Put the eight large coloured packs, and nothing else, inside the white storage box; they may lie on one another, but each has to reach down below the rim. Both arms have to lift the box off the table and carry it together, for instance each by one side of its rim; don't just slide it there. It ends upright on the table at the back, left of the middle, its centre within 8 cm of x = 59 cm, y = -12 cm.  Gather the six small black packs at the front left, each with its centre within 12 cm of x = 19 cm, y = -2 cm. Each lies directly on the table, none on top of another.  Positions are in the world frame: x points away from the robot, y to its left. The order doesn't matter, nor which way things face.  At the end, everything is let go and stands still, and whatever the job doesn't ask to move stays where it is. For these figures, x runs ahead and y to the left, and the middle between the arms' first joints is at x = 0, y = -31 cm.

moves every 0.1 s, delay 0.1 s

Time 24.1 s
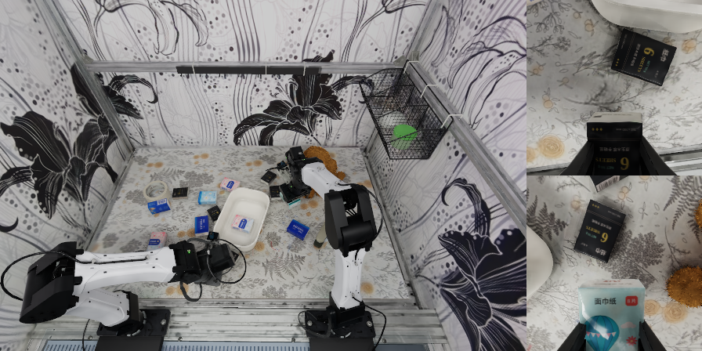C551 R521702392489597523588499547044 L454705320505596527599499484038

R499488503 L498500499
R499488503
R499488503
R499490503
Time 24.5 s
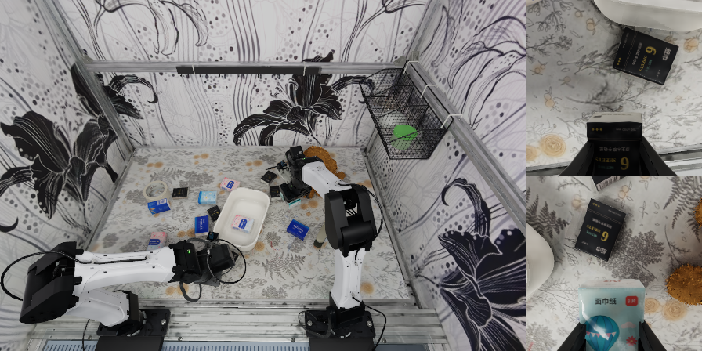C551 R521702392489597523588499547044 L453705320504596527599500484038

R499493501
R500496501
hold
hold
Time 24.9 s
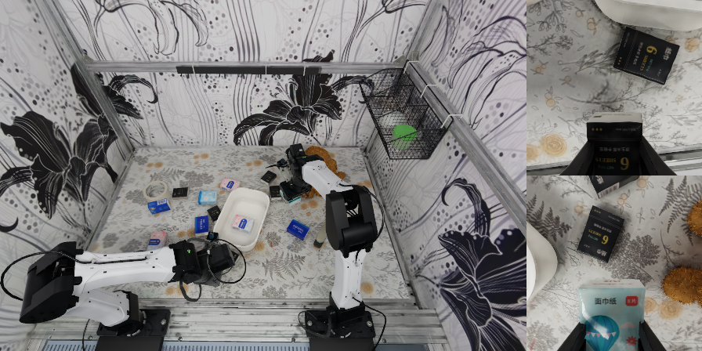C551 R520699393489596524588498547044 L453705320504596527599500484038

hold
hold
R495499500 L496501501
R491498499500498501490 L491501502500499500490
R478493499500502502490 L477503504
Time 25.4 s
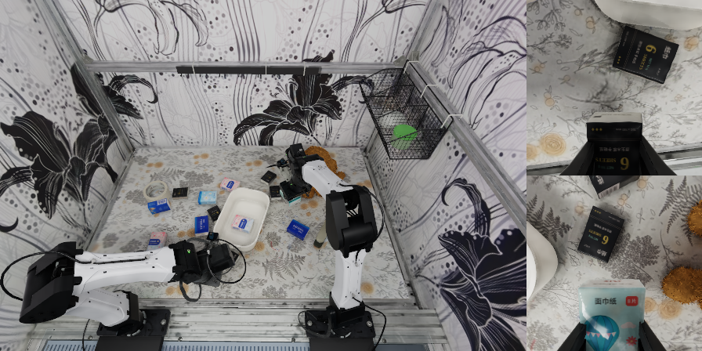C551 R520699393489596524588498548044 L453705319505596527599499484038

R465491497500506503490 L462507506499499501490
R461491497499508504490 L456511506498501502490
R462494496498516505490 L456512505498505502490
R467498496496523506490 L458512505498509502490
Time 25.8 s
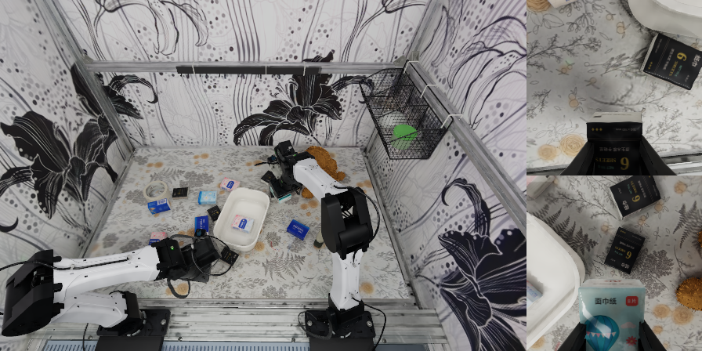C551 R509694393485595527588500547044 L444705322506596527599497488038

R467503496494527507490 L457512505499510502490
R467507497494529507490 L458512505499510502490
R466514497493530507490 L459512504500509502490
R467521497493531507490 L459512504500509502490
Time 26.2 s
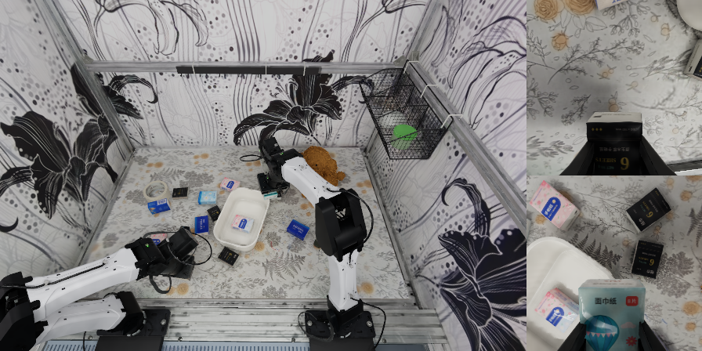C551 R497688392483594531596509528044 L430706325507596527599497486038

R468525498493531508490 L458513504501507502490
R468526500494532508490 L459513504501505502490
R466525503495532509490 L460516503501501503490
R464525506496531509490 L463517503501497502490
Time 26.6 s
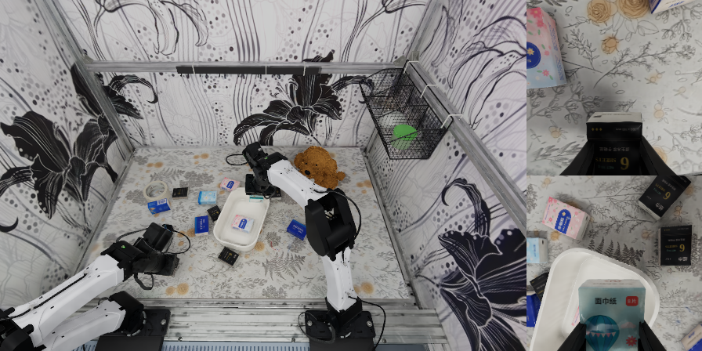C551 R486690389483594530598518502044 L415708328506595529599498489038

R466531506497527508490 L471521503501496502490
R468537506497524507490 L479523504501495501490
R478549505498518505490 L489521504
R486556507499513503490 L494518505501499500490
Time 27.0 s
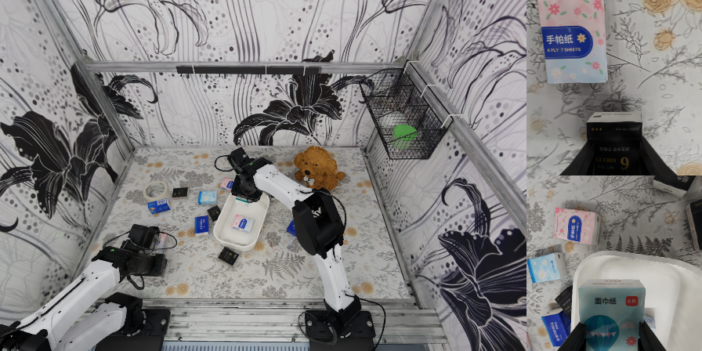C551 R476695389481593531594526480044 L405713328501595530600500498038

R494557507499509501490 L498512505
R499557505499506499490 L499509504502500499490
R500549504499504498490 L499507502502500499527
R501541503499503498490 L499506501501500499527
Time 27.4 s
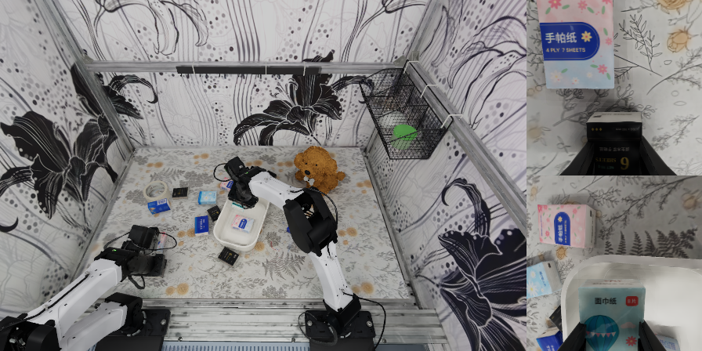C551 R473706390480593532592529474044 L404715329500596530600500499041

R501532503500503498490 L500505500501501500520
R502529501499503497490 L500504500
R504528499498502497521 L500500500
R504527498498502496521 L499495500
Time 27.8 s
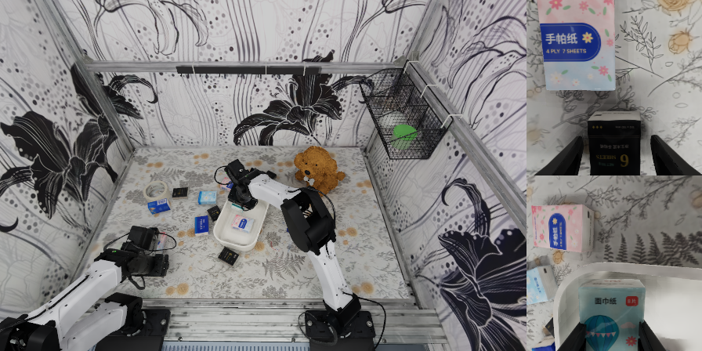C551 R472708391479592534591531473046 L404716329500595531600500499064

R504527498498502496515 L499485503500499500500
R505527497497502496500 L498477506
R505520496497502496500 L495473518499498500500
R504508496498501497500 L492476527
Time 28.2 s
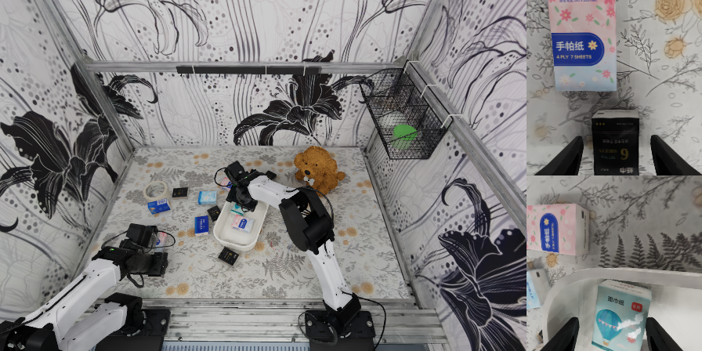C551 R472712391481592533592529472063 L404712331500595532600500500064

R502487498 L490486532497501500512
R502473498 L490494535496504500512
R509461494501498499500 L491496538498506500506
R515448493502495499500 L492494542501507500500
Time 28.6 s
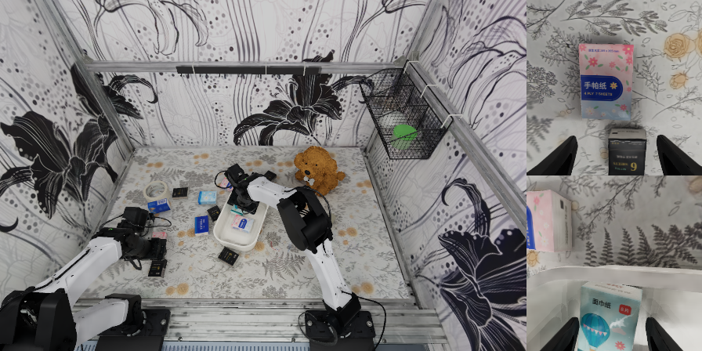C551 R474714390484594531592525471063 L400709340499597526600500502075

R518443491503493499500 L493494540503507499500
R523445488505486497500 L496495528503505499500
R529456485505481495500 L498495518503504499500
R536468482504477492500 L501496510502503500500
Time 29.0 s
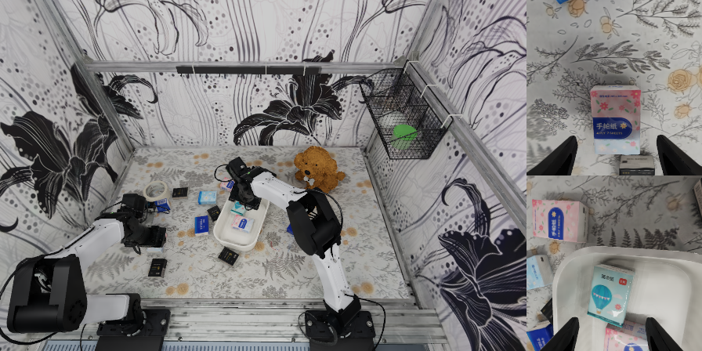C551 R477701387483593532595524479063 L398708349501597526600500498075

R536474481503474491500 L501496508
R533474481503472491500 L500497507
R531474480504471492500 L500497507
R532477479504471492500 L501497506
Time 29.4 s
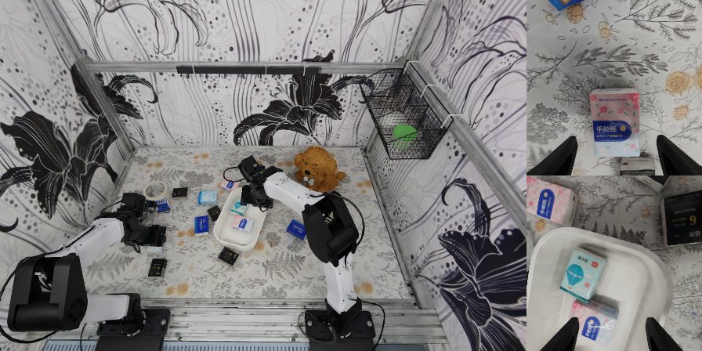C551 R488697382486594531599514501063 L398708350501597526600500496075

R533481478504471493500 L500497506
R533485479504471493500 L500497505
R531488480504473494500 L501499503
R522488485504478496500
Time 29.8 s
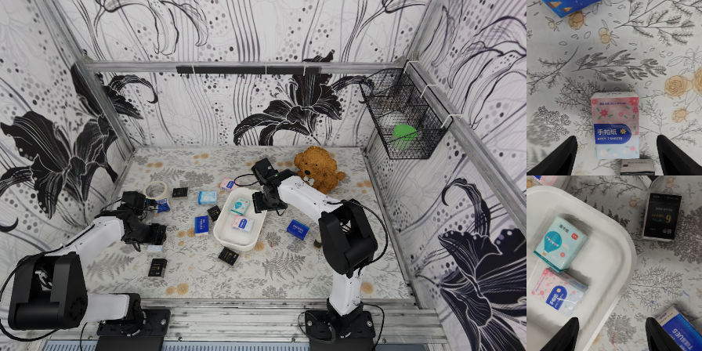C551 R499695376488595530597504525063 L398707351501596527600500496075

R516488488504484498500
R513488491504488500500
R512489492503492502500
R511488494503494502500
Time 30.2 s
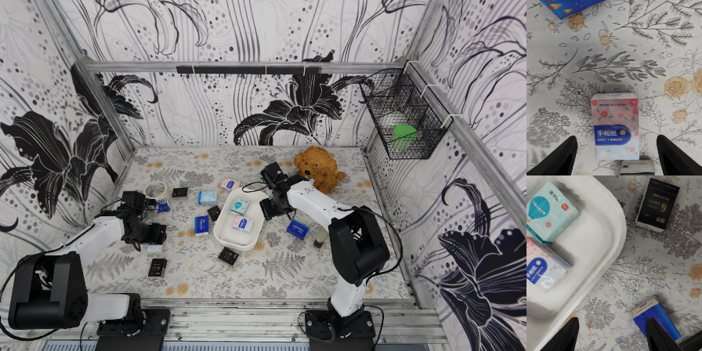C551 R505695372490595529592498539063 L398707351501596527600500496075

R508487495503495503500
R506488495503496503500
R506488495503496503500
R506488495503497503500
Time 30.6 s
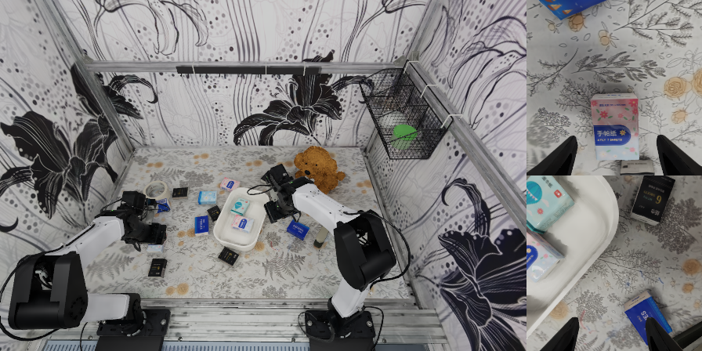C551 R509696370490595529591497542063 L398707351501596527600500496075

R504488497502497504500
R503488498502498504500
R502488498502498504500
R500488498502498504500
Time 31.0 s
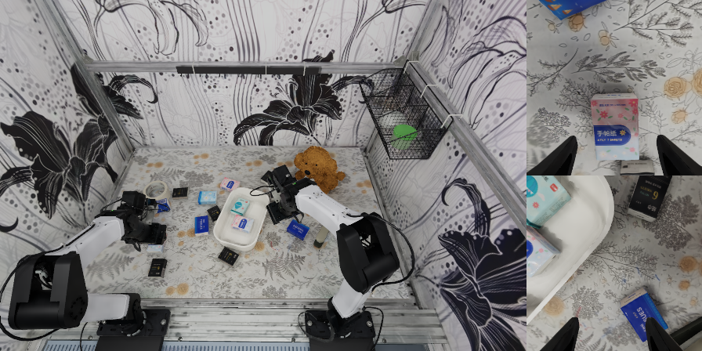C551 R511695369490595529590496542063 L398707352501596527600500496075

R499488498502498504500
R499488499502499504500
R499488499502499504500
R499488499502499504500
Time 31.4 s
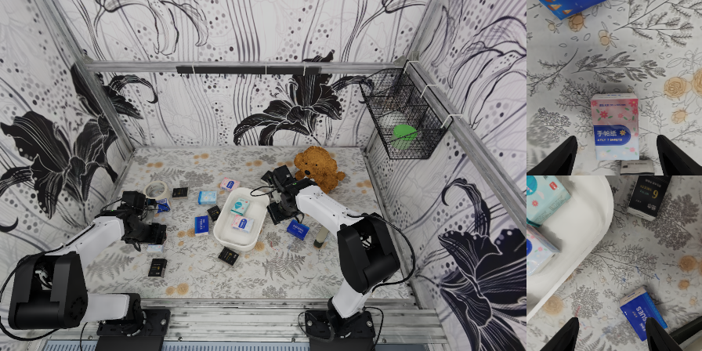C551 R511695369490595529590496543063 L398707352501596527600500496075

R499490499502499504500
R499494498
R499499498
hold
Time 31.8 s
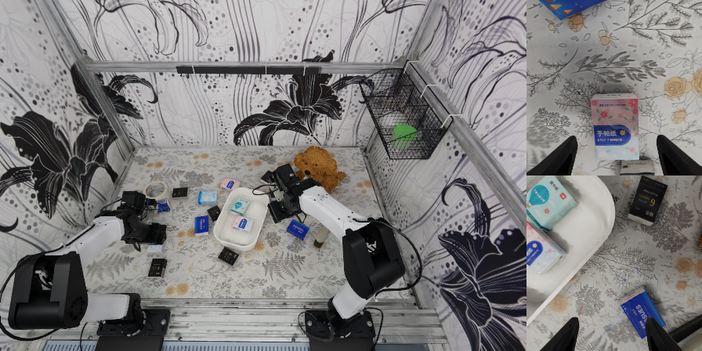C551 R511692369486594531590499543063 L398707352501596527600500496075

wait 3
L500501500
L500502500
L500509500
L501515499
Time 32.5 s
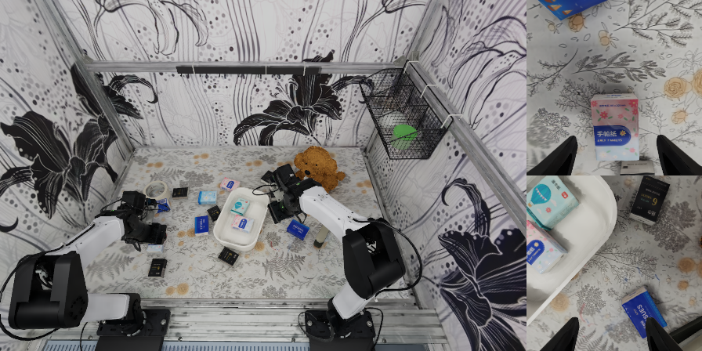C551 R511692369486594531590499544063 L398707352501596527600500496075

L501521498500501500500
L500522497
L500520500
L500517502
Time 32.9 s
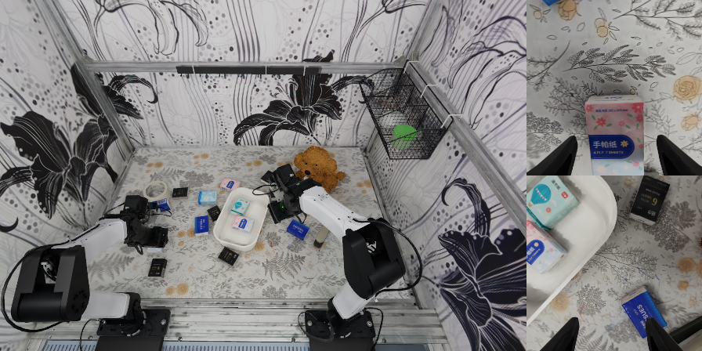C551 R511692369486594531590499544063 L398713351501597526600500496075

L500514502
L500511501
L500508500501501499460
L501507499500501499460
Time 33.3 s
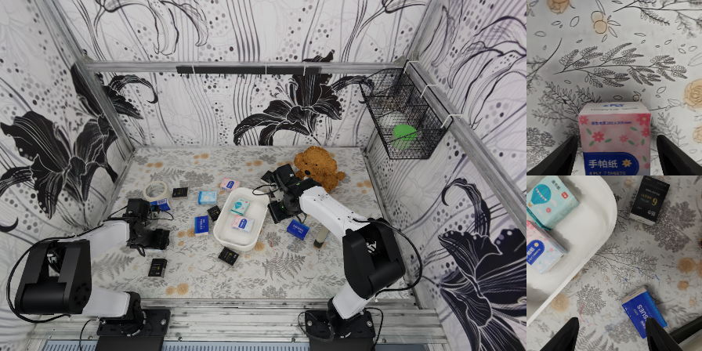C551 R511692369486594531590499544063 L398717352501596527600500495066

L501504498500501500473
L501503497499501500487
L500501496499501500487
L500500496499501500487
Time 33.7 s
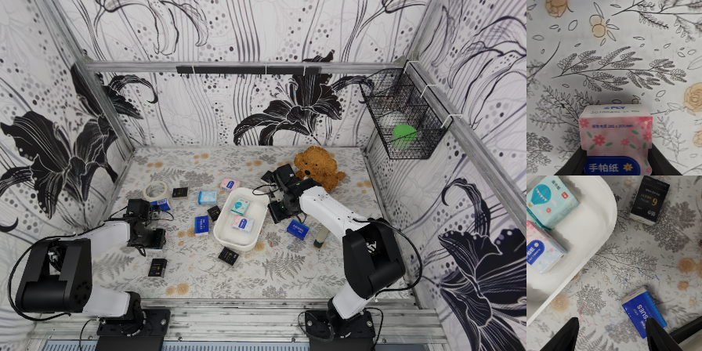C551 R511692369486594531590499544063 L398717352502596528600500495044

L501496496
L501492496
L500480496
L500469497
L501463500
L500465499
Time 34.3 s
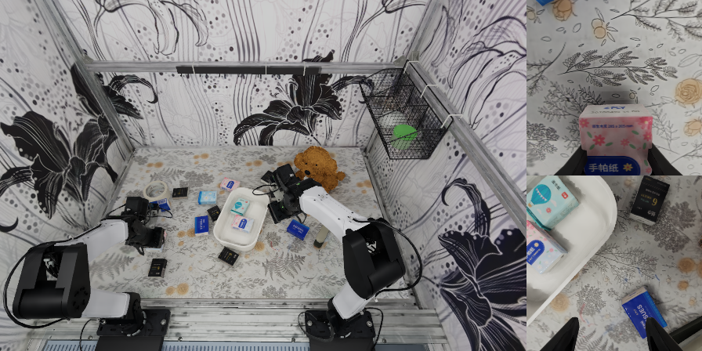C551 R511692369486594531590499544063 L398712352502596528600500495044

L500478494
L500488491497501500490
L500494492497500500490
L500494495
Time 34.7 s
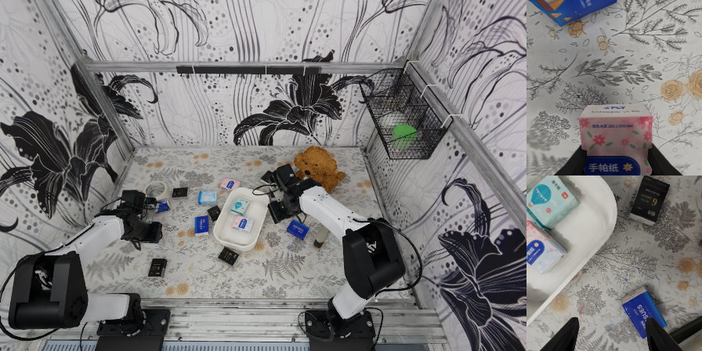C551 R511692369486594531590499544063 L398706352502596528600499495044

L500493498
L500493500
L500493501
L500493502
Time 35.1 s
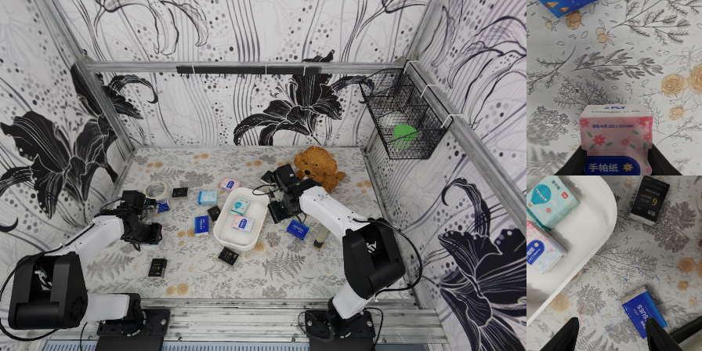C551 R511692369486594531590499544063 L398706351502597526600499495044

L500496501
hold
hold
hold
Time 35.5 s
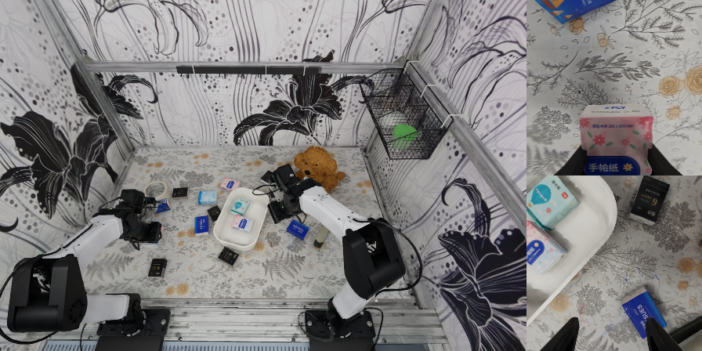C551 R511692369486594531590499544063 L398705351502596527600499495043

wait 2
R503504500 L501496500500501500490
R506507499500499499500 L503491501500502500490
R512511498499493498511 L512484505500506500490
R516513498498487497511 L520478509501509500490
R517513498498480497508 L531480511500512500490
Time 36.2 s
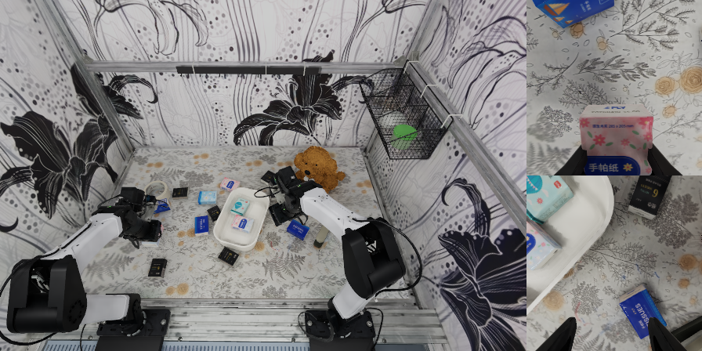C551 R513695368487595529589498545071 L400702353503596528600499492043

R514514497498475497500 L536485510498513499490
R512515495497472498500 L538491509497511499490
R511516494497470498500 L538495509496509499490
R512516494497470500500 L539496510496506498490
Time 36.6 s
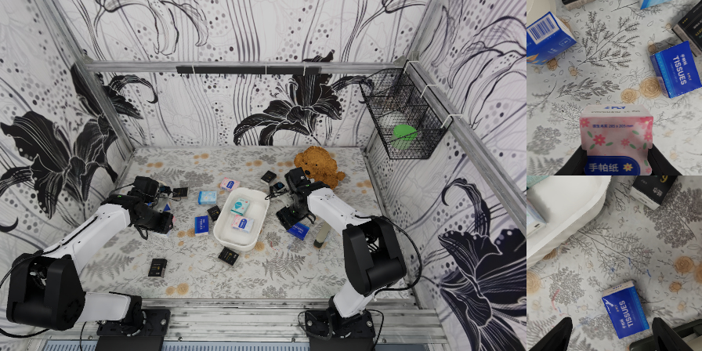C551 R520700367486596524579496562075 L412695357507595529597500477043

R512516493498469501500 L539494512496504498490
R510516493498475502500 L539494513496502498490
R508514493499481502500 L539494513496501497490
R506513493499486502500 L538495512496500498490
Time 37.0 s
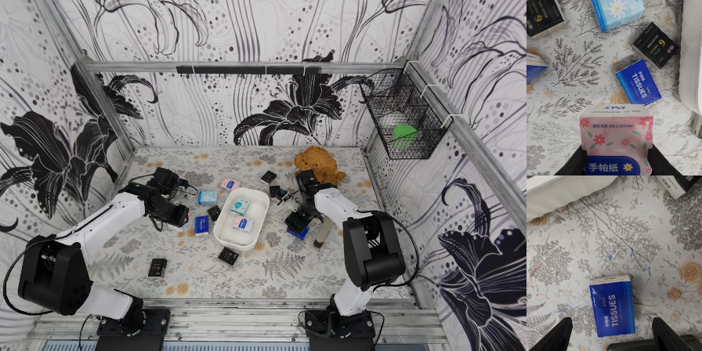C551 R525705366482597518562497578075 L425691362512595527595497469043

R503508495500490502500 L538497511496500498490
R500504497500493503500 L539499512495499498490
R497501498499495503500 L538501512495499498490
R497500498499497503500 L538507513495498498490
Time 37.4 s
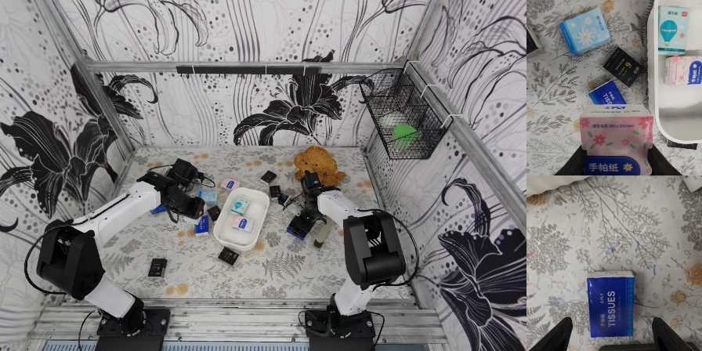C551 R527707365481597517556496583075 L438687367515595526594494466043

R497500498498498502500 L539512512495497498490
R497500498498498502500 L538515511495497498490
R497500498 L539518512495496498490
R498499498 L539519513496496498490
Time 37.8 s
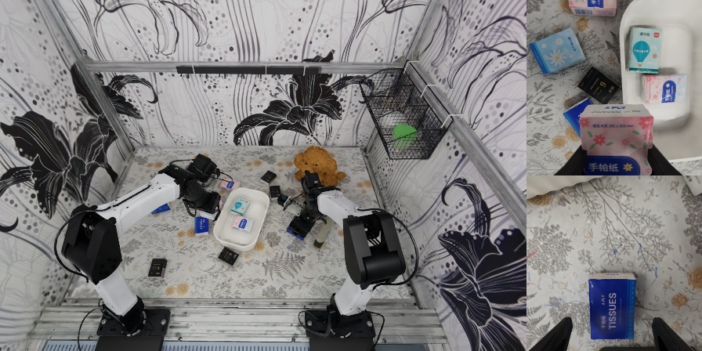C551 R527708365479597516554497584075 L451689371517596523594491466043

R499498499 L539520514496496498490
R500498500 L540521514496496498490
R500498501 L541521516497495498490
R500498502 L540520515497495498490
